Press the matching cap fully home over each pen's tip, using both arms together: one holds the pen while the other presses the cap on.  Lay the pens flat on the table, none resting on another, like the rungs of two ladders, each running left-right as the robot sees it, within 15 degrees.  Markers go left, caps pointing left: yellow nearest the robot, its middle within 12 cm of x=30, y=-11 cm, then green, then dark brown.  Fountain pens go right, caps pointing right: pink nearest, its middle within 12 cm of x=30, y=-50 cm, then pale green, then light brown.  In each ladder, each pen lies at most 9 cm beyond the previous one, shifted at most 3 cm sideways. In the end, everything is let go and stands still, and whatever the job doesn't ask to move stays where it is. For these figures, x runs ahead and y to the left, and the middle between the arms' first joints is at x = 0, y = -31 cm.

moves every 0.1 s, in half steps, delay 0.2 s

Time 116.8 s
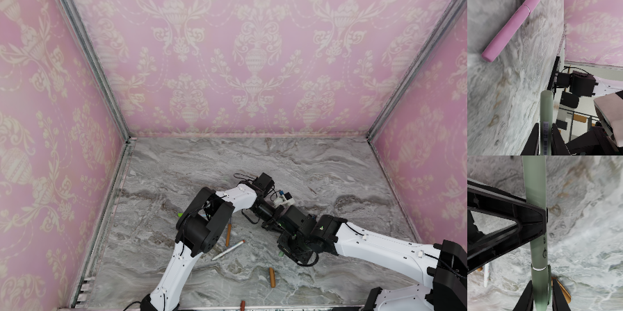C551 R544709322477596515577528442017 L555709336579531446527405485011

R480490492498492508500 L504490512507500493500
R480490492500492507500 L504490512505500494500
R480490492500492507500 L504490512505500494500
R480490492498492508500 L504490512505500494500
R481490494498492508500 L504490512505500494500
R500490517512498499500 L486490487502514496500
R518490543525502490500 L468492461497530499500
R534490559533506482500 L456494443494540502500
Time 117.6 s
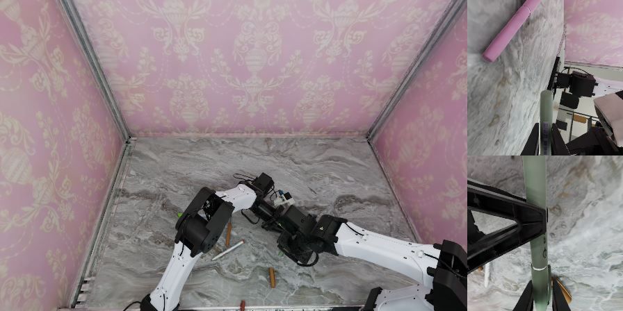C551 R544709323477596516576528442017 L555709336579531447527405485011

R553498570536510470500 L447502417482546505500
R551504550525506473500 L455510422476530507500
R553506534517504471500 L470518436474516508500
R547508519508502477500 L489522456474498508528
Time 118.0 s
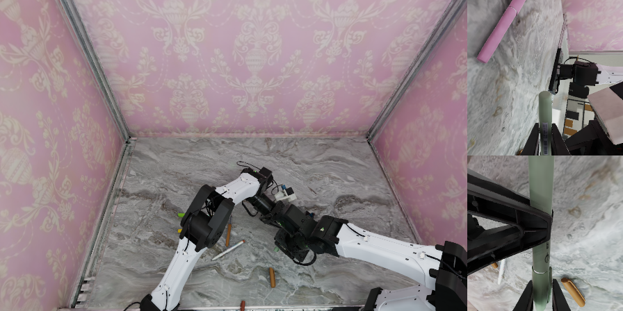C551 R540707325472593522575536444017 L552705337573535441522406472011

R541510506501500480500 L506522477476488507528
R538510505500500483500 L503512491480486506520
R535508505500502483500 L506486508487488499500
R533504506501502484500 L490478517489492498500
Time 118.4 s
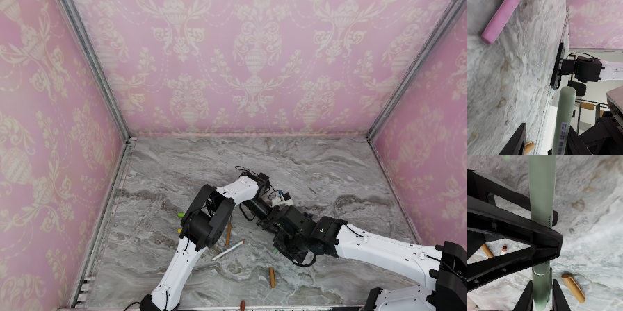C551 R539707324470593520575536445017 L550709335573533440525406477038

R538502505501502484500 L474474515486494497500
R554500511502502482500 L460472513484496499494
R569496518504502481500 L455472509484498499494
R589498530505488475500 L447482493490496510495
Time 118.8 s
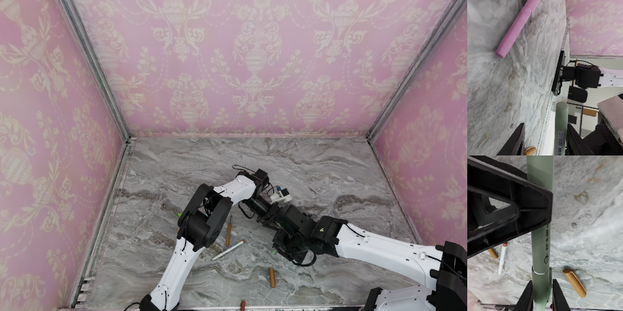C551 R538706323467593517575536445017 L550708340576534445525406476039

R606506541505474472500 L437492480495494521500
R606514536503460469500 L435496472502488530500
R598516525503448469500 L442490477508484536500
R589516516501440470500 L449492482512482538500
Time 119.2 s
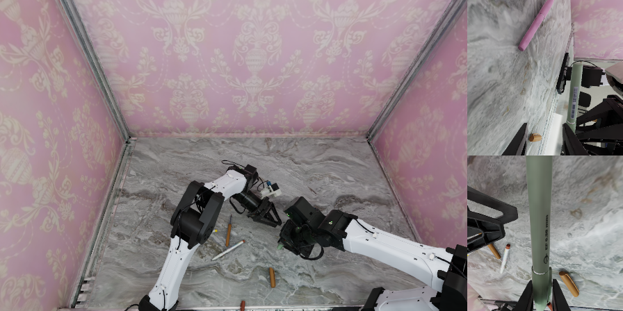C551 R544704327466593516578537449017 L541708343576541449532409474033

R586520511500438468500 L453502484510482539500
R586526508496438466500 L448514485508480543500
R587530506495438465500 L444520483505478545500
R588530504495438465500 L442520479503478547500
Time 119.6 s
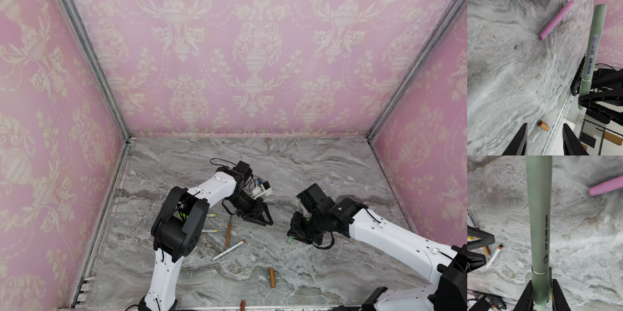C551 R551702333466593512589536472017 L533705343571560463550420466033

R589530502494438467500 L444518478503478547500
R588528500494438467500 L441518475504480548500
R587528498494440467500 L440520473503480549500
R587526498494438467500 L439522469501482550500
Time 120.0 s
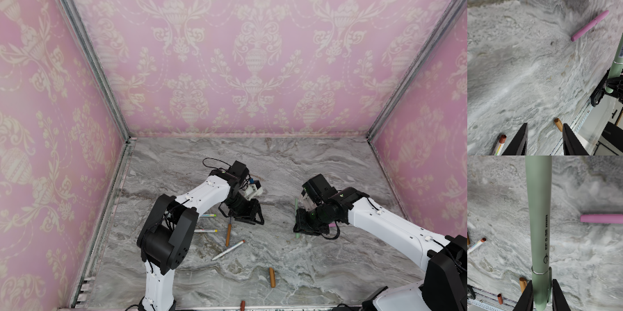C551 R557703337469595506595531499017 L525706345560577480570436467033

R588526497492438467500 L440522463499482552500
R589526499492440467500 L435524460496482554500
R590526496492440467500 L433524456494480555500
R591526495490440465500 L429524454493480556500
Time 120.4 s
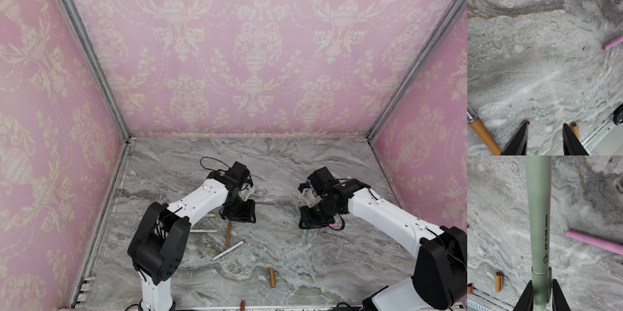C551 R562704341472596502593526526017 L518707346544590495585457471033

R593526494492438464500 L426524454491480557500
R593526497492438464500 L421524453488482557500
R594526495490440465500 L415522452487482555500
R593524497490440465500 L422518454486488544500
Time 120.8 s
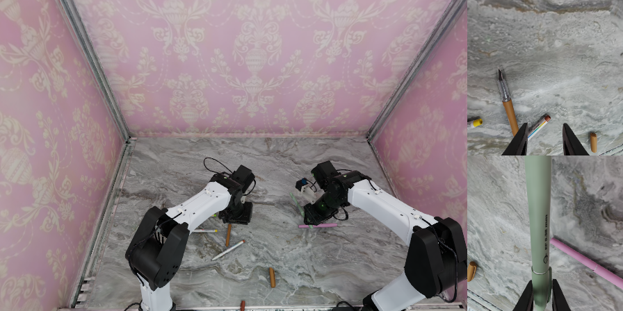C551 R567704346477597500584520551017 L510708346522597504596479480033

R593524497490440465500 L431516453486492532500
R591524495490438465500 L450514452483498521500
R590524493489440466500 L464510452481502515500
R589524494490440468500 L476508456481504511500
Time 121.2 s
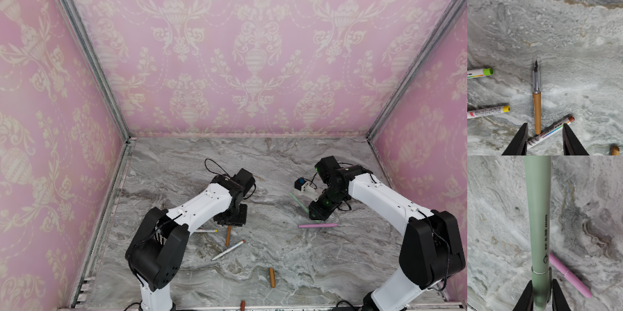C551 R573705351482598501568511573017 L502710346506600507599495487033

R587524496490440468500 L478510454481504511500
R585526497490440468500 L478510454480504509500
R585526500490440468500 L478510454480504509500
R584528502491440470500 L480508458481504508500
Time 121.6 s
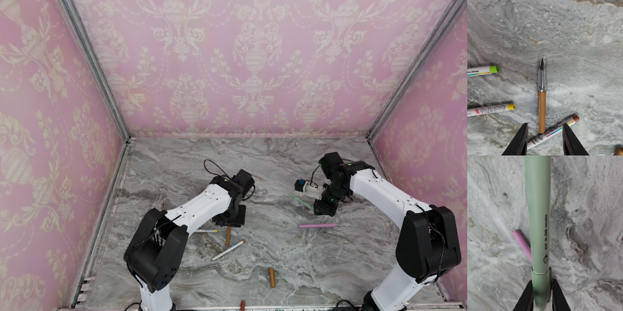C551 R577706355487599503546503589017 L501710345504600508599497488033

R584528505491440470500 L486506466483502507500
R580532503491448472500 L492504474488502504500
R577536498489458474500 L497502482492502503500
R572536491485468474500 L502502492
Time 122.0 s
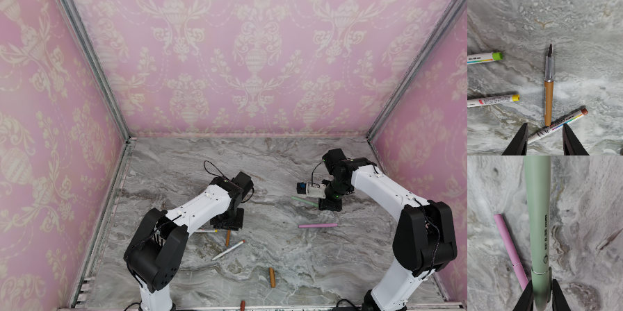C551 R582707361490599506521496598017 L499711342500600502599500488033

R569536486483476475500
R563532483483482475500
R561534475482488478500
R558536472481492476500
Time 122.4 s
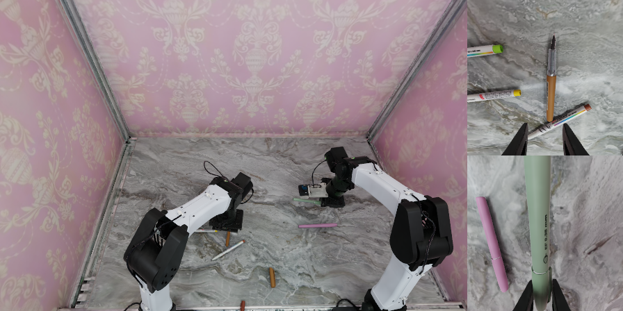C551 R585709365491599508505493600017 L498711340500600500599500487033

R558542467480494478500
R558546465480496478500
R557542460477498477500
R557538456477500477500
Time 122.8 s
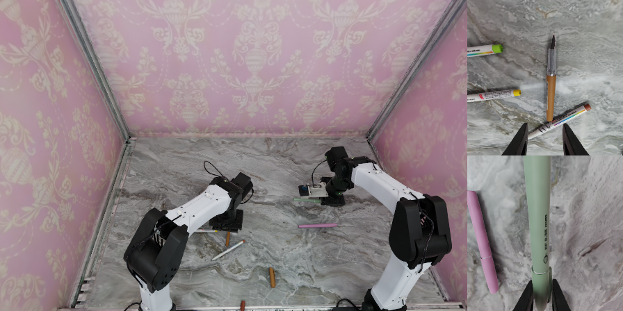C551 R585710367491599510500490600017 L498711340500600500599500487033

R559536455475500478500
R557534453475500478500
R557536453474500477500
R556536451474500477500
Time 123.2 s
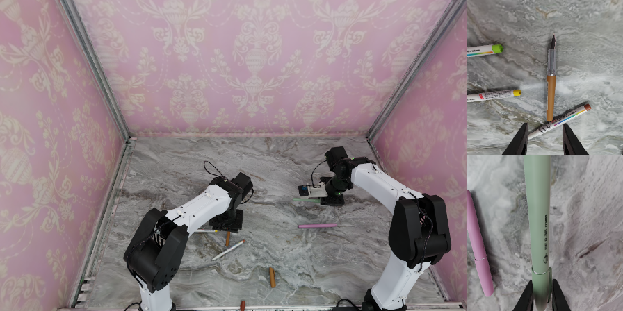C551 R585711368491599511499489599017 L498711340500600500599500487033

R550530453476502480500
R538518459481500484500
R524506471488500489500
R512502482493500493500
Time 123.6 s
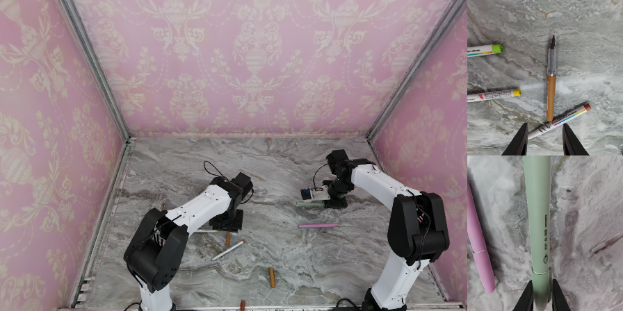C551 R590714365497600505500495600017 L498711340500600500599500487033

R505500489495500496500
R501500494
hold
hold
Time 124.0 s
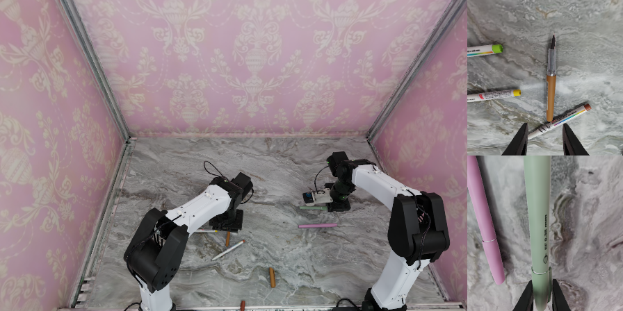C551 R593715362501600501499499600017 L498711340500600500599500487033

hold
R497500502
R497500502
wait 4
R498512504 L502514503
R498524504 L506528505
R498536504 L509546506
R497542502 L509558506
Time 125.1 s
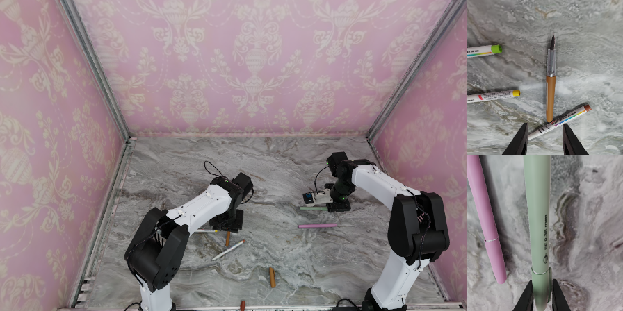C551 R593715362502600500499500600017 L498712341500600500599500487033

R496536505 L504560502
R496526508 L500558500
R497514509 L500546500
R498506508 L500536500
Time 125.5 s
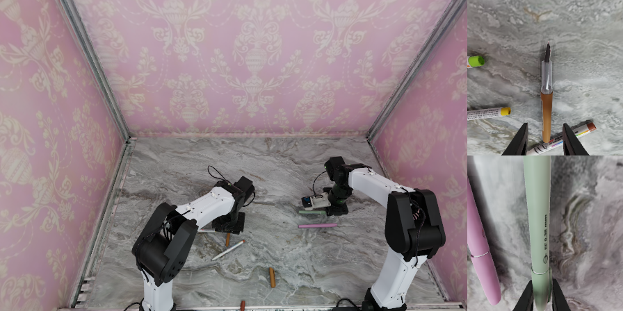C551 R593721361502600498499502600017 L500719342499600499599501486033

R497504507 L499528498
R498504504 L497522495
R498504501501500502516 L495518493
R498502501501500502516 L494516492
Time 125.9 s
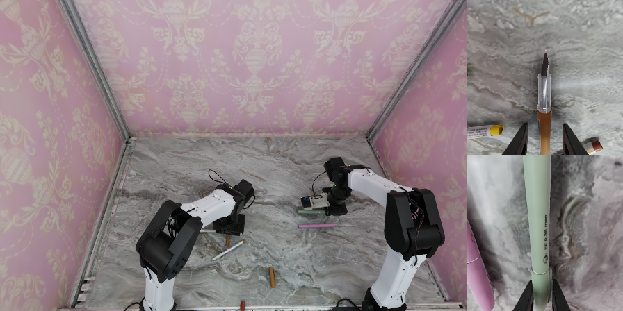C551 R593722362502600500499500600017 L500723342500600500599500486033

R497484499501500502516 L494516492
R497466499501500502505 L493516490
R496440498 L493516490497498499494
R495412496 L494514492497498499494
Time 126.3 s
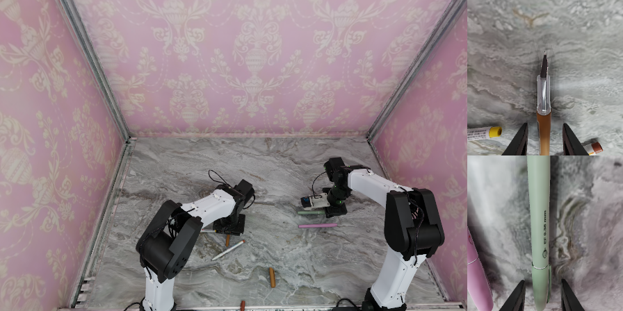C551 R593723362501600500499500600035 L500723343500600501599500486033

R479408480504510502500 L493514490498498501487
R461414459504518502500 L492512491498498501487
R447436437501532502500 L492508491497498502487
R440458427498544501500 L493504490497500502490
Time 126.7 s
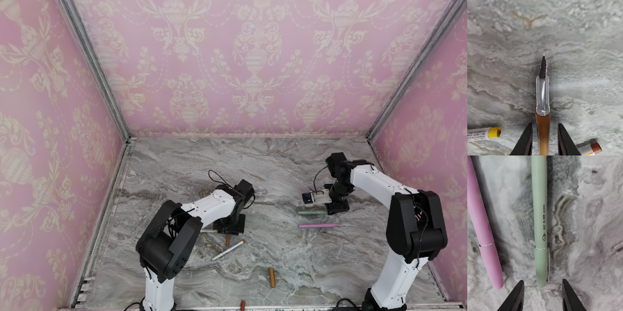C551 R591715362501600500501500600036 L501723343501600501599500486021

R445478424497556502500 L492488489497500502492
R447482430498562501500 L492474489496500501494
R447484434501564502500 L493446490496500501495
R445482438504566502500 L494420492497500499495
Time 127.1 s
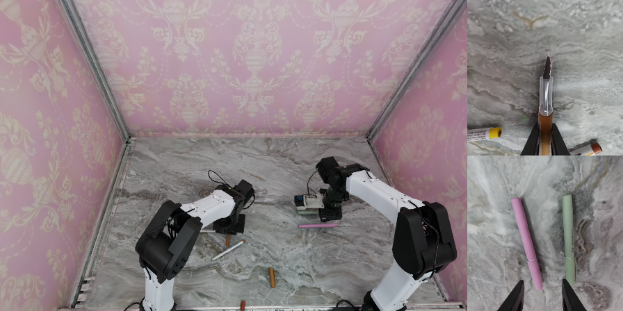C551 R582711351501600499518501598036 L500723343501600501599500487011

R446484440504566502500 L504412495500506486504
R446484443507568503500 L511414495499512471500
R445484446507568503500 L515432487494518460500
R444486447507568503500 L520446486492522454500
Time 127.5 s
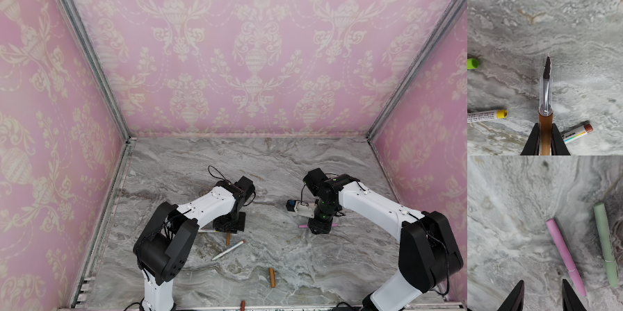C551 R573711341502600497544501590036 L501717341502600499599497485011

R445486448507568503500 L525460483490524451500
R445486448507568503500 L531466478491528448500
R446486447508568504500 L535466480491528445500
R445486448508570504500 L539464483490528444500
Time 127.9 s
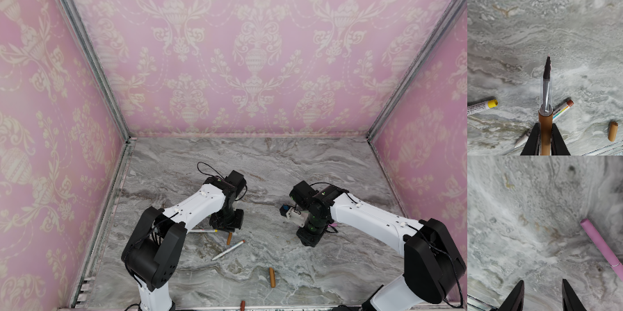C551 R564711330503600497567500574036 L503712339521597492595478479011

R445486448508570504500 L540464484490528444500
R443488449506570505500 L542466483489528442500
R443488449506570505500 L541474479486528444500
R443488449506570505500 L540482477481528445500
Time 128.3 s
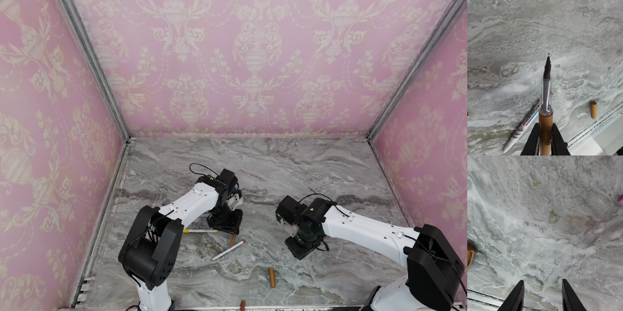C551 R556711321504600497585498552036 L507710337541589482585455471011

R442490448506568505500 L537484477480526446500
R444490454506562505500 L534480479479524449500
R454490469506552505500 L530472487486518456500
R456492479506542505500 L529466492489516459500
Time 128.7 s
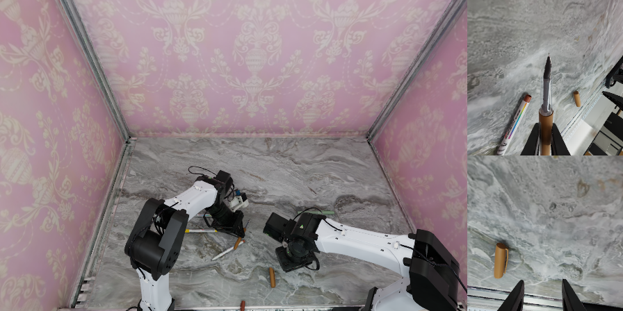C551 R548711310503600497596498527036 L512711334556576467569435468011

R458490485506532505500 L526464492489514464500
R459490487505524507500 L523468494489512466500
R463488489505518507500 L517470493487510470500
R470488492505514507500 L514470495489506474500
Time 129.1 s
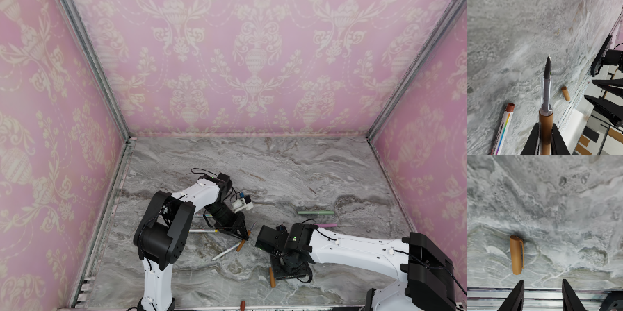C551 R543712305503600497600497509036 L515711332563565458556424467011

R474488498505510507500 L510470498492504479500
R474488498506508505500 L512470496492502481500
R473490497506506505500 L515472497493502483500
R471490493506504505500 L518474497493502483500
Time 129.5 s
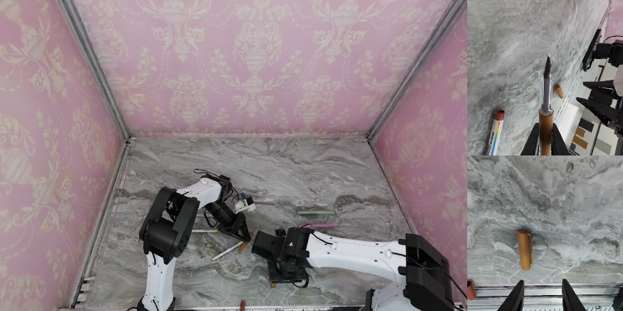C551 R541712303503600497600497503036 L517711331566558452548419468011

R472490495506502505500 L518476495490502482500
R476488500506502505500 L515476497491500484500
R479488505505502507500 L513476498494500487500
R483488507505502507500 L510474498495498489500
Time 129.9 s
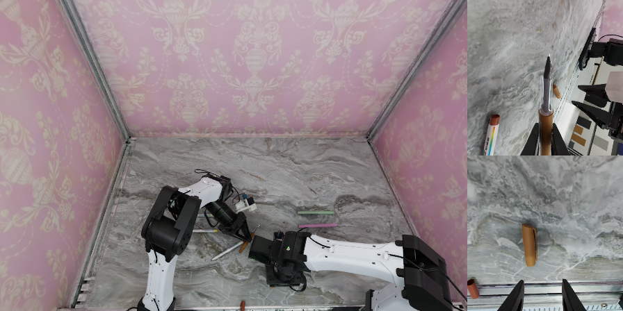C551 R539712300503600497600497502036 L518711331568554450545416469011

R484488509506502505500 L509474499495498489500
R484488509506502505500 L509474499496498491500
R484488509505500507500 L509476499496498491500
R487490506505500504500 L507478500497500492500
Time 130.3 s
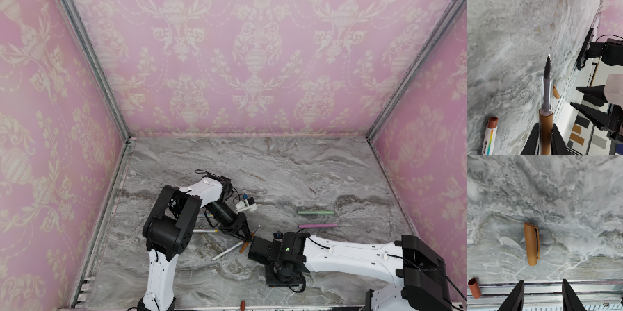C551 R538712300503600497600497501036 L518710330568553450544415470011

R492494506 L506482501500500493500
R496496505 L503488501
R501498504 L502496499
hold
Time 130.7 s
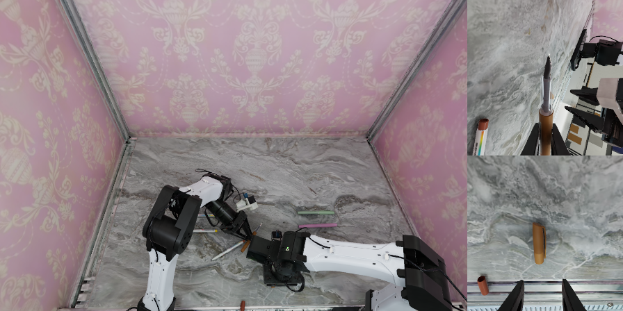C551 R536710301500600498600500500036 L519708331570550449541413471011

hold
hold
hold
hold
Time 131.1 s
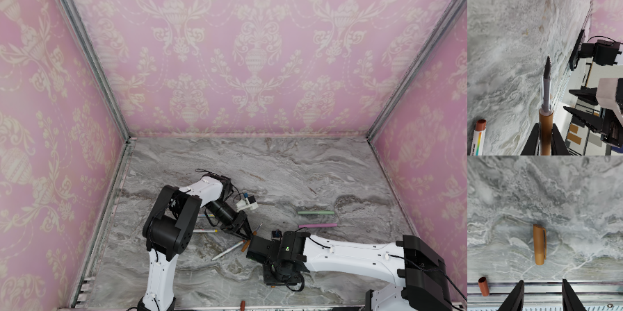C551 R536710301501600500600499501036 L519708330571549449540413472011

R499510506
R497520509
R495536518500502500500
R496548522
R499554520
R503556518
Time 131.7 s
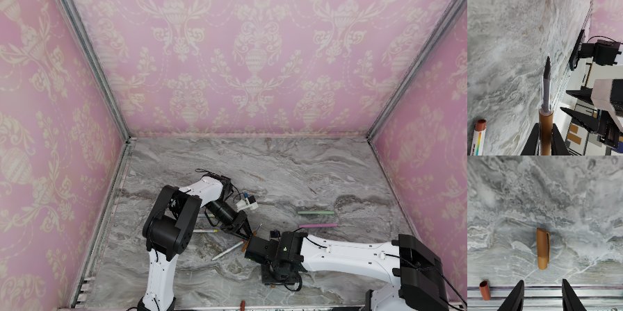C551 R535713302500600500600500500036 L519708330571549449540413472011

R501548512
R501544509
R503536508
R506530505
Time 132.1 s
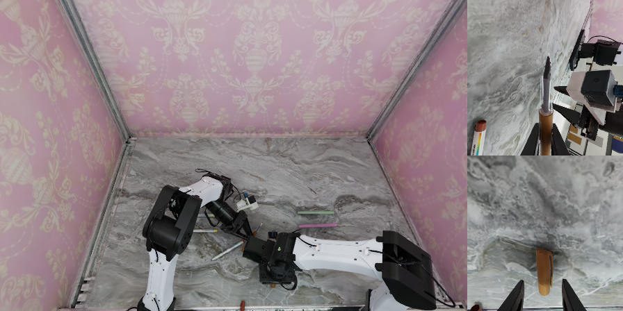C551 R535720304501600500600499499036 L519708331571549449540413471011

R508524504
R509520503
R509518503
R511518502
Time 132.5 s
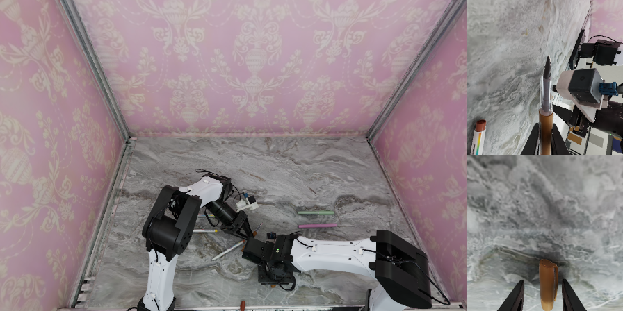C551 R534723305500600500600500499036 L519708330571549450540413471011

R513516501
R513516501
R513514501498500497494
R513514501498500497494
R511512502499500498487
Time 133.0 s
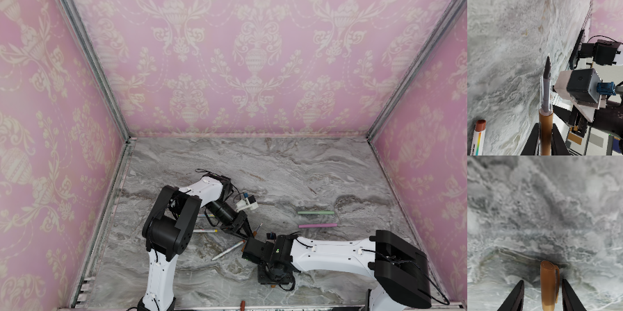C551 R534723305499600501600501500035 L519707330571549450540413471011

R508510502497500499487
R506506501500500500487
R504502499500500500488
R504488499500500500490
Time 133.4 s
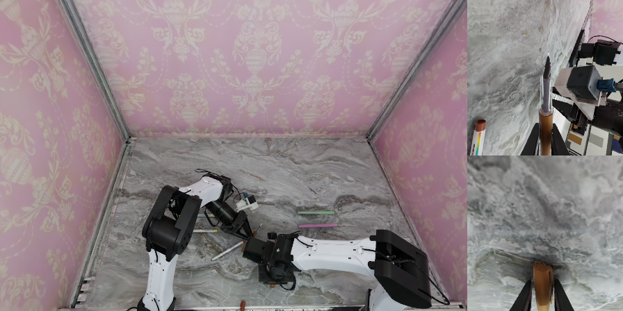C551 R535723305500600500600500499019 L519707330571549450540413471011

R504472499500500500490
R504446499500500500494 L504500488
R502418499498500501494 L507500475
R512404511500510507494 L517500454498500497500
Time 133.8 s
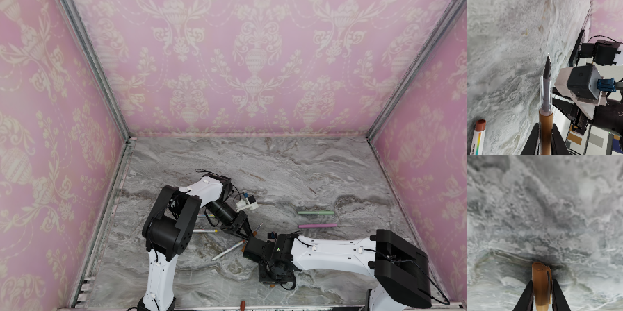C551 R535723305501600500600499499017 L519708330571549450540413471011

R529402521501518512504 L526498443494500492500
R554428533500530514500 L533498438491498484500
R565450538500538517500 L538494439487496478500
R569476540499542520500 L542490444486496473500
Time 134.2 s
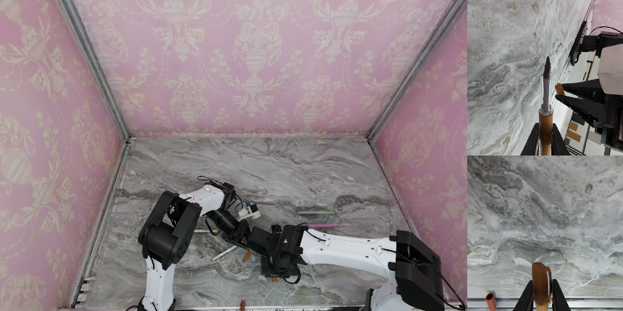C551 R536712308497600502600503494017 L521708321569549447540413472011

R565486540499542523500 L547486448487496470500
R545488551503542529500 L552482456489496471500
R531486562507542531500 L556480466491494472500
R512486567510540532500 L550480495494494477500
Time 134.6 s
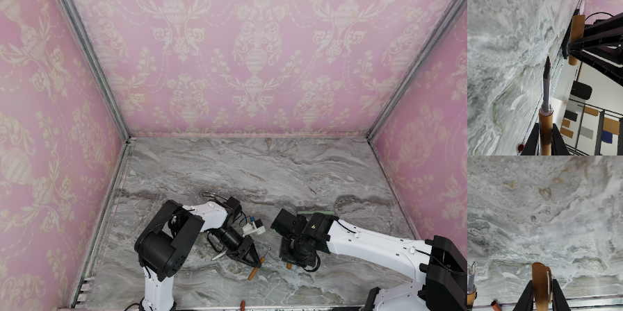C551 R549709316491600504595509472017 L525710308572540444534409478011

R498486567511534529500 L543480519496496481500
R488484557511528526500 L534480532499496484500
R477484548510520522500 L524484525498498487500
R475486537508516519500 L518492519498498490500
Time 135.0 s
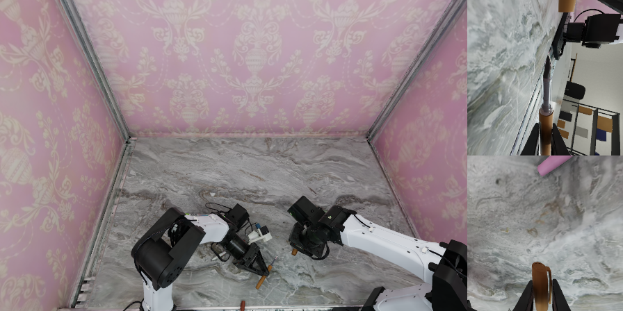C551 R555710326483598510586520453017 L530709304575535444529406481011

R474488533506512515500 L513494515497500492500
R474490530505510514500 L512496514497500492500
R475488527505508514500 L511496512497500492500
R472482519505506514500 L510498510495500493500
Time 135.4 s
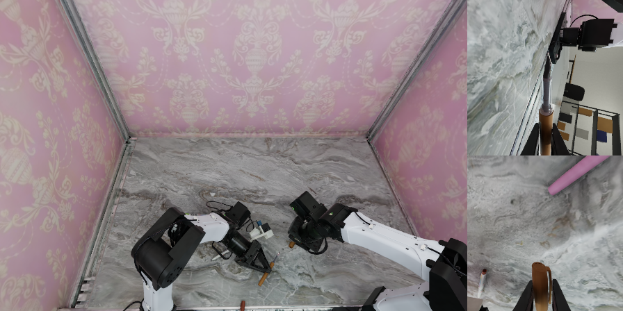C551 R554710331480597515581525447017 L531708306576534445528406481011

R471480511505504511500 L508498511498500494500
R470480502505502511500 L506498508
R471480501504502509500 L503496505
R472480502504500509500
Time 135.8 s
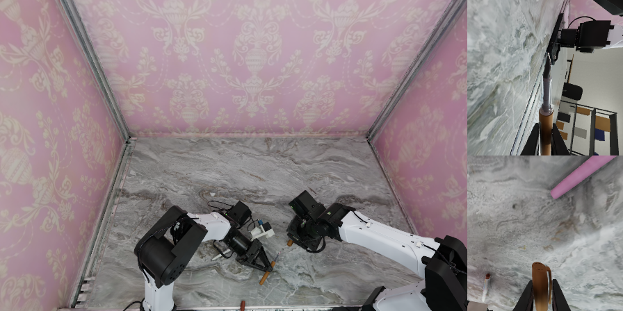C551 R553710332479596516579526444017 L532707307577532444526405483011

R479480505504502509500
R481480508504500509500
R481480508506500508500
R481480508506500508500
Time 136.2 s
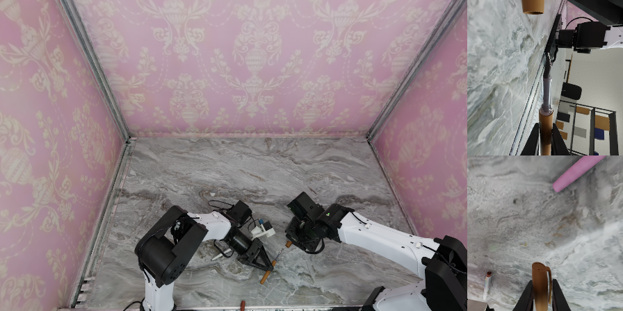C551 R552710331478596516578527444017 L533707307577530444525405483011

R481480508506500508500
R483480507506500508500
R486484507505500507500
R491488504
R496490501
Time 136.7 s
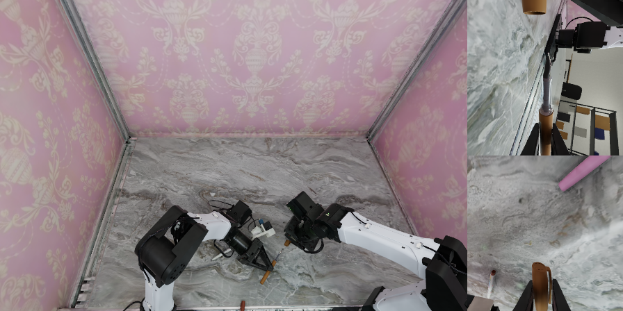C551 R550709332477596517578529444017 L533707307577530444525405482011

R497494499
R499496498
hold
hold
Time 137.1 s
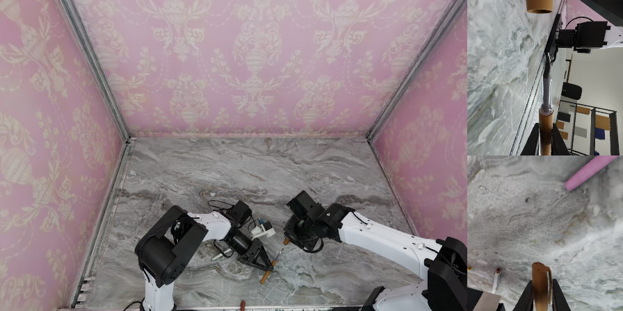C551 R550708333475595518577531444017 L533707307577530444525405482011

hold
R501500497 L499502498
R499500496 L498502501
R495500489
R494502485
R493502483
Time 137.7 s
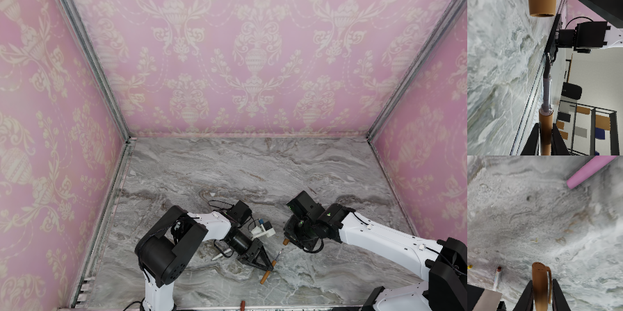C551 R549708332475595518577531445017 L533707307577530444524405482011

R496504483
R499508484
R499510484
R503510486
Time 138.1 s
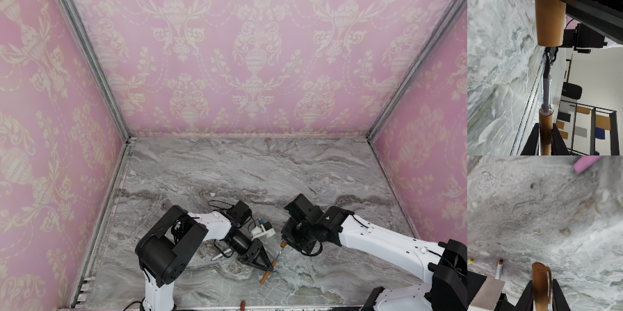C551 R546707330473595518577532446017 L533707307577530444525405482011

R505512487
R512514489495500493500
R513516491495500493500
R513516491495500493500
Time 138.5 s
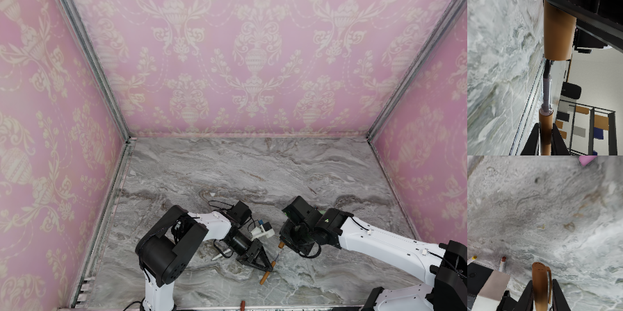C551 R545706329472594520577534445017 L532707306577531443526405483011

R513516491495500493500
R513516491495500493500
R513514491495500493500
R515514490495500493500
